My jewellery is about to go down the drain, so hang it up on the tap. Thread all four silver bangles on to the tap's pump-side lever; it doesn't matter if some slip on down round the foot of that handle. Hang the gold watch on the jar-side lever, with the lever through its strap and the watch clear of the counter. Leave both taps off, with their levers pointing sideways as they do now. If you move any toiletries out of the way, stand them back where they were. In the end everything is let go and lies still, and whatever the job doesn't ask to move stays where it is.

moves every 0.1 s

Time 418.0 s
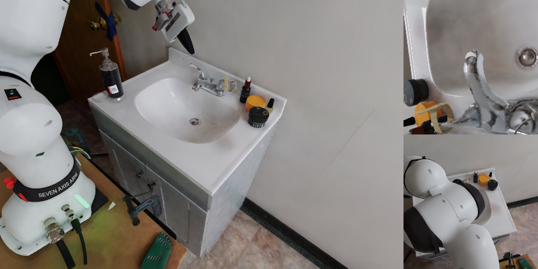C546 R493598461553573457453567557003e443507378

R505521506495496502498
R504517503496496501498
R502514504496496501498
R502512504497496501498
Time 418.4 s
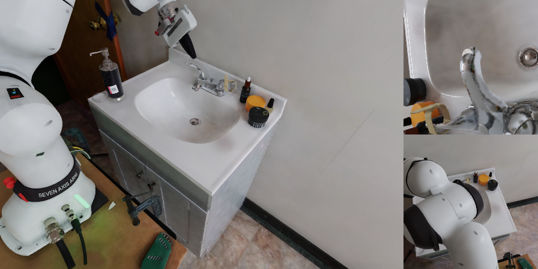C546 R495602460553572456452569555003e444510380

R502512503498496501498
R503513503498496501498
R504514502498496501498
R503513503499496502498
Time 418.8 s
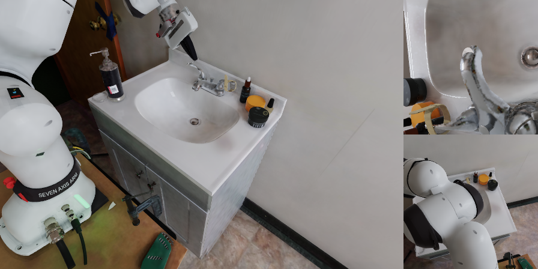C546 R496604460553572455453569554003e444511380

R501511503499496502498
R499509504499496502498
R499508504499496502514
R498508504499496502512
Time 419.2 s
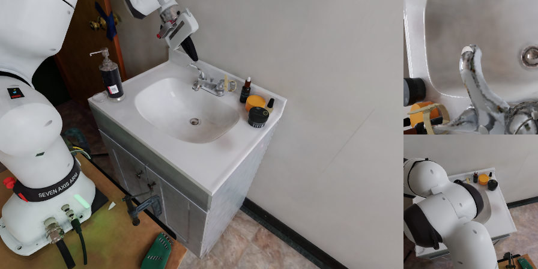C546 R497605460553572455452569554010e444511380

R498508504499496502508
R498507503499497501500
R498505502
R498502501
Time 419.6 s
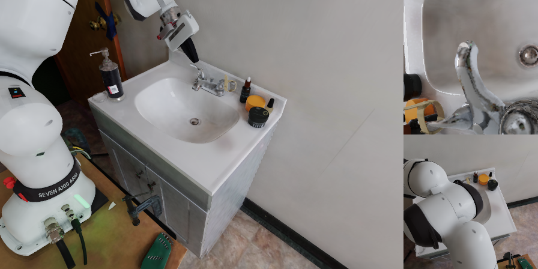C546 R497606460554572456450569552014e444511381

R498500500
hold
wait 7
R497483499501501500500
R495466499503501500500
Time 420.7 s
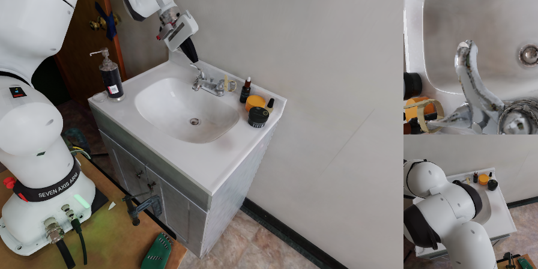C546 R496606461554572457450569552014e443510380

R477456496509505499500
R459450493514508497500
R447461489515510497510
R443474486514510496510
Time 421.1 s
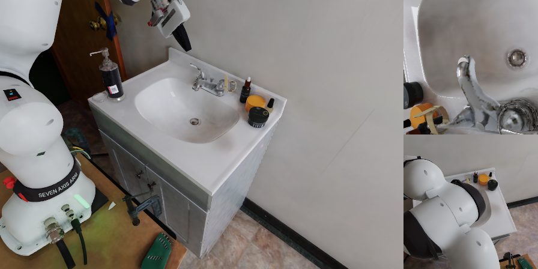C546 R486594462552576462454563563021e439503376

R445487485512509497506
R463496486508507497500
R466500488508507498500
R464502489509508498500
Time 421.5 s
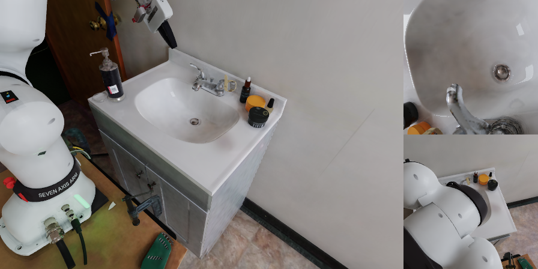C546 R473592459551579465459558570024e434497371

R457502490510509498500
R466499492508507498500
R464498492508507498500
R462499492508507498500
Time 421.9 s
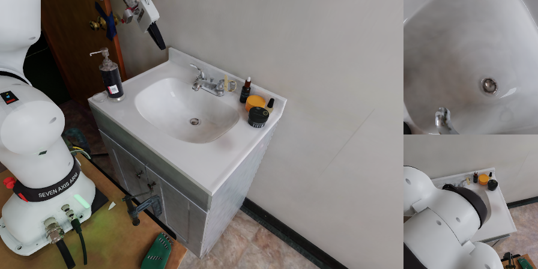C546 R462594458550580468464553577024e431494369

R456500492509508498500
R466499493507507498500
R464500493508507499500
R463501493508508499500
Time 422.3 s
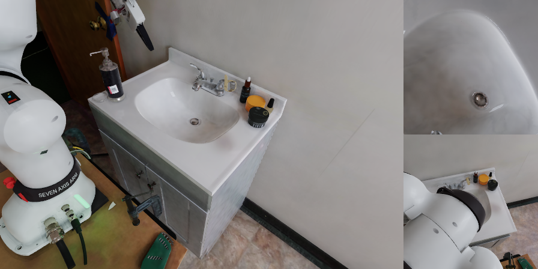C546 R450595457549582470468548582024e428492367

R457502492509509499500
R467500493507507498500
R465501492508507498500
R463502492508507499500
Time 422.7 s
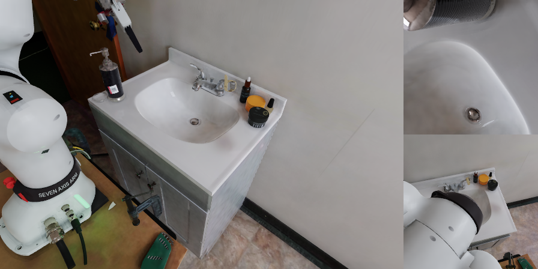C546 R441596455548583472473544586024e426491366

R457503491509509499500
R467501493507507499500
R465501492508507499500
R464502491509508499500
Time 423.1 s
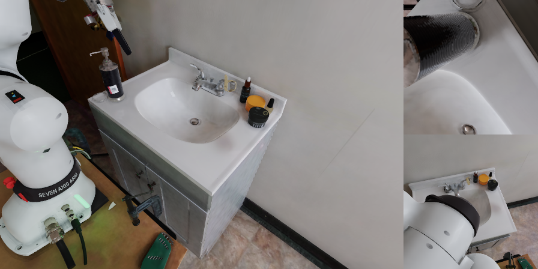C546 R428599453546585475479538590024e423490365

R458504489510509499500
R468501490508507499500
R466502488508507499500
R465503486509509499500
